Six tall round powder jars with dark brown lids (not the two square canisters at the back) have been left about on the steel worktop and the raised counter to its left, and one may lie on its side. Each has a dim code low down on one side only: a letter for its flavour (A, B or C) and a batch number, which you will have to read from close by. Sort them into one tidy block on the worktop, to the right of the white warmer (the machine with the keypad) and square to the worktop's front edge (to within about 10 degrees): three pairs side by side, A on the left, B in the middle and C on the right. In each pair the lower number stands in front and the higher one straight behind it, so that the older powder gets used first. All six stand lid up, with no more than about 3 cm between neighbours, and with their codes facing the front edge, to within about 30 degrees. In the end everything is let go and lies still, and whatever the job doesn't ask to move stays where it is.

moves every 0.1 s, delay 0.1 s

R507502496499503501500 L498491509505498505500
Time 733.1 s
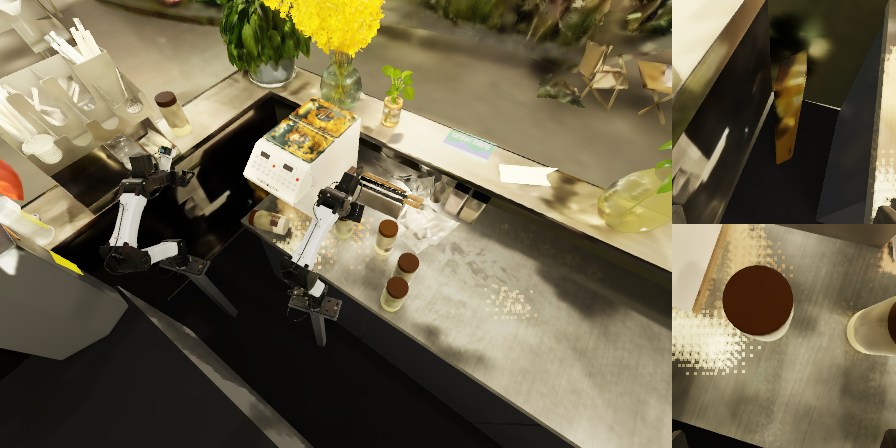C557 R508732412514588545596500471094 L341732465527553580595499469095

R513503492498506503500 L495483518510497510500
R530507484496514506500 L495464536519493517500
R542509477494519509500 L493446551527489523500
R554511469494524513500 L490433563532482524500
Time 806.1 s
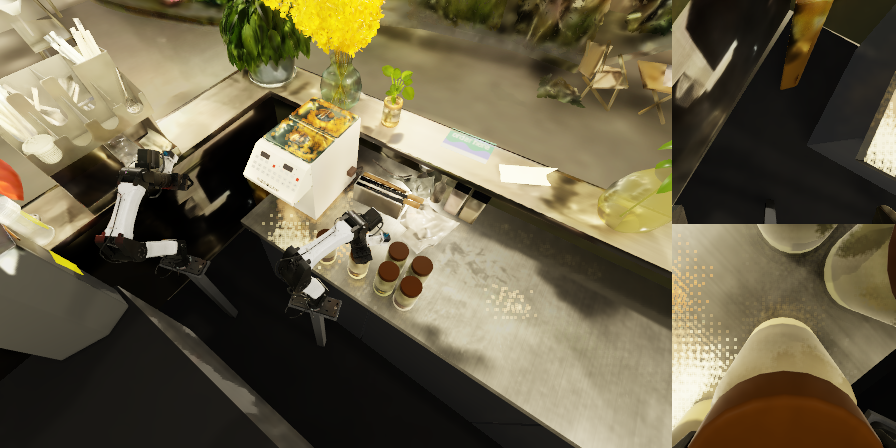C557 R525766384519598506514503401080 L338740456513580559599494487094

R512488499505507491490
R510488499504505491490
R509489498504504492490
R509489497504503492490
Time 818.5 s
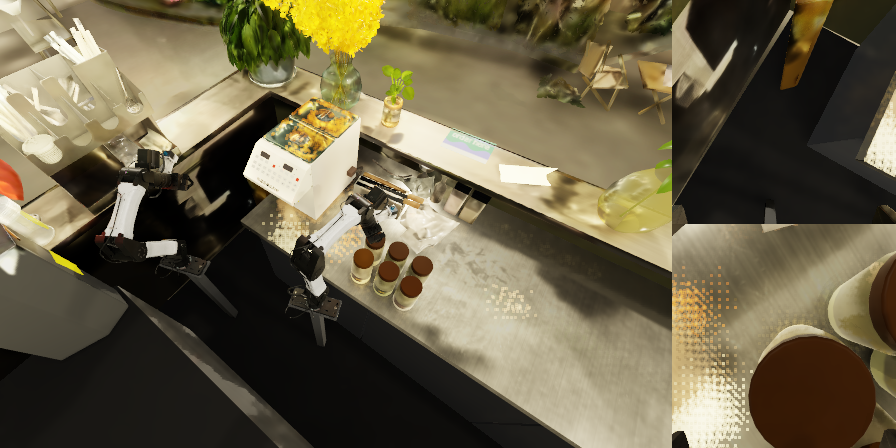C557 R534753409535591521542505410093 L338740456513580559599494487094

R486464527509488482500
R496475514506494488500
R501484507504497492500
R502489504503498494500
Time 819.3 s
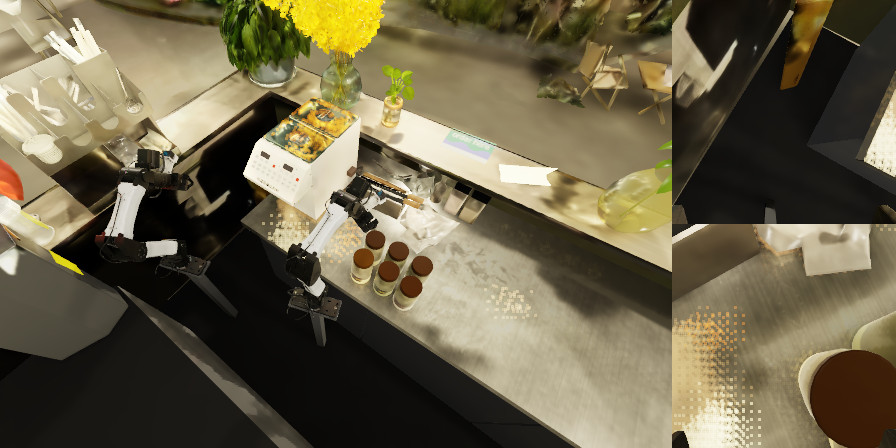C557 R531745415545584531551504414093 L338740456513580559599494487094

R500495502501498498500
R501497501
hold
hold
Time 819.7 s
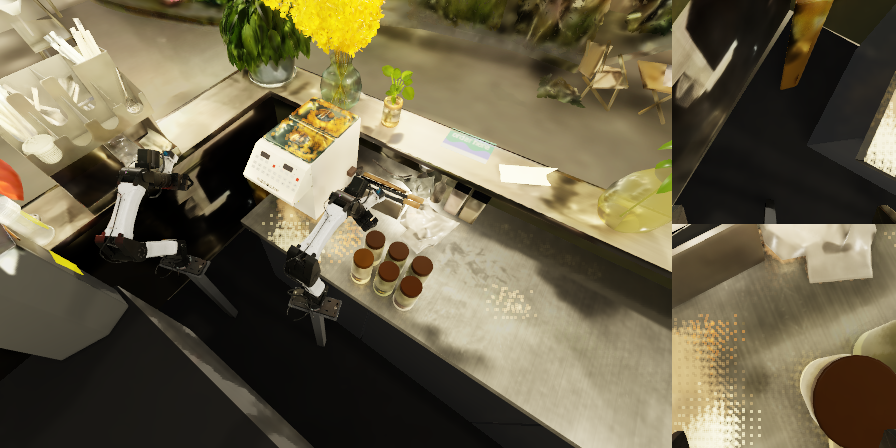C557 R531744415546583532552504415093 L338740456513580559599494487094

hold
hold
hold
hold
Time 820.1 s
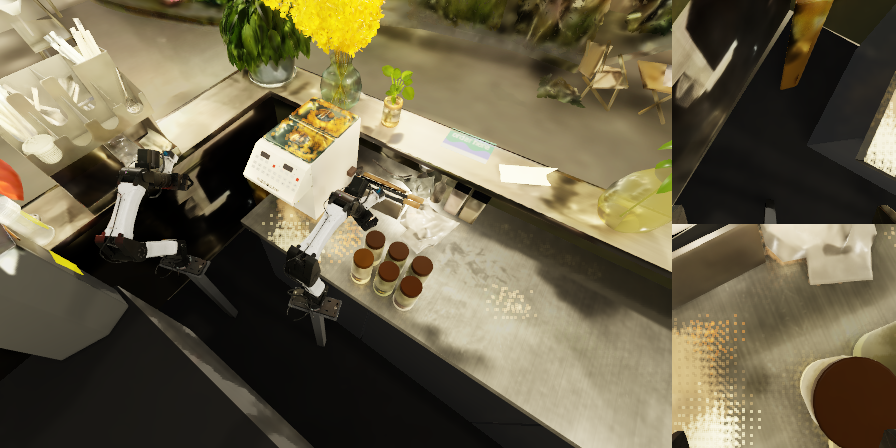C557 R531744415546583532552504415093 L338740456513580559599494487094

hold
hold
hold
hold
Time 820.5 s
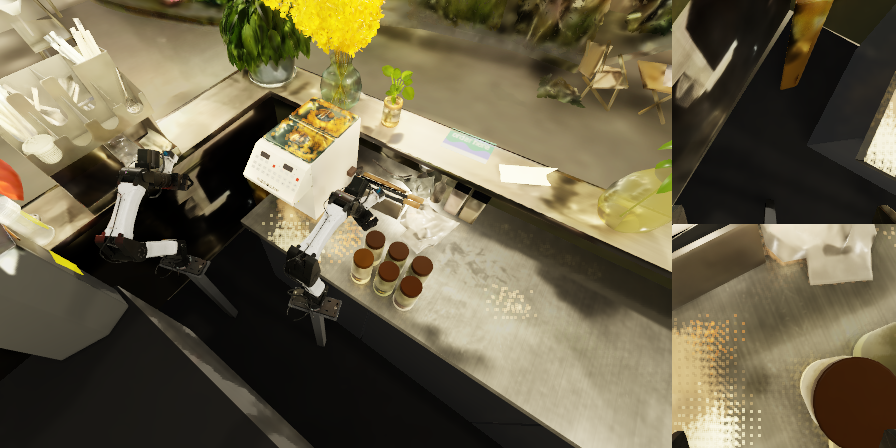C557 R531744415546583532552504415093 L338740456513580559599494487094

hold
hold
hold
hold
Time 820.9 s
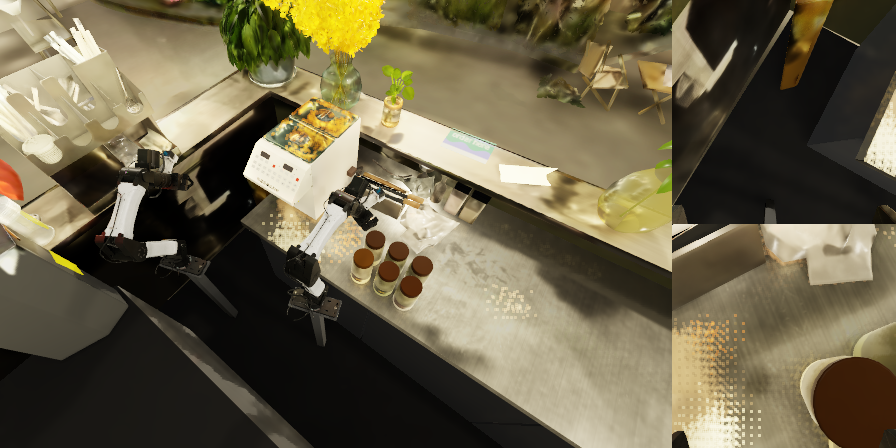C557 R531744415546583532552504415093 L338740456513580559599494487094

hold
hold
hold
hold
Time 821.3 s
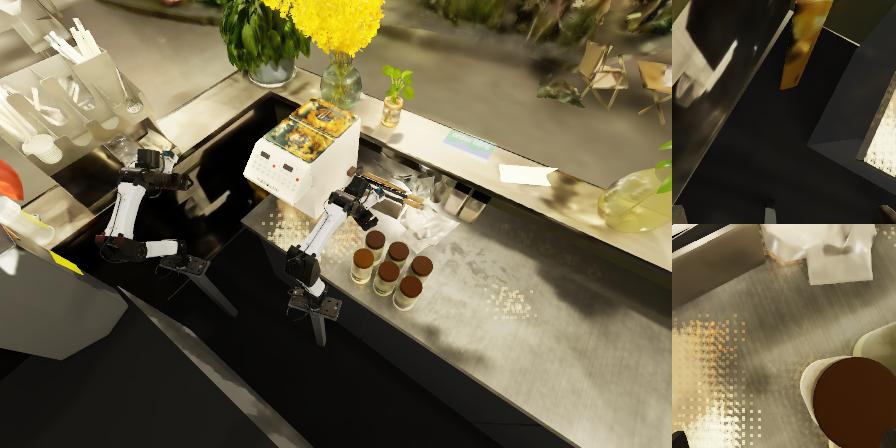C557 R531744415546583532552504415093 L338740456513580559599494487094

done
